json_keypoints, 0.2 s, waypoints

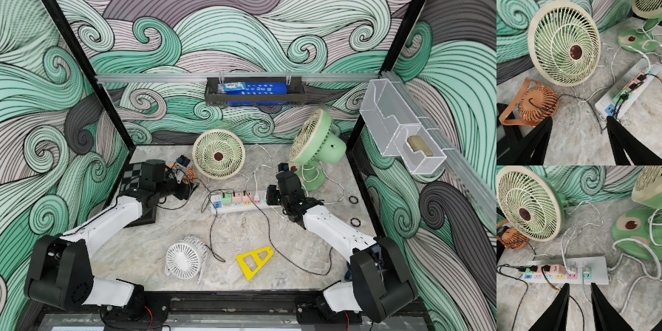R 366 -143 149, 73 27 -63, 15 -96 -24, 28. L 393 173 174, 70 -40 -59, -55 -83 -9, 70. Camera -128 -68 867, 65 2 -76, 1 -100 -2
{"right": {"points": [279.1, -176.1, 224.3, 362.5, -120.0, 154.5, 369.9, -166.4, 142.8]}, "left": {"points": [309.1, 221.7, 244.4, 368.4, 135.8, 170.0, 418.1, 210.7, 177.9]}}

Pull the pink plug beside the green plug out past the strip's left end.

{"right": {"points": [297.4, -158.5, 230.1, 344.6, -97.8, 137.0, 348.0, -122.3, 126.7]}, "left": {"points": [325.1, 194.3, 254.7, 348.1, 109.5, 163.5, 412.6, 157.8, 170.7]}}
